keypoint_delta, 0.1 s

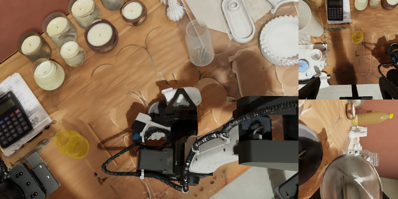R -108 829 300, -4 29 96, 10 -95 29, 57. L -361 603 88, -25 89 39, 84 0 54, 93. Camera 919, -20 92 34, 98 22 0

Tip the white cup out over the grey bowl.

R490498507524472507492552486 L500500500504500503496500498
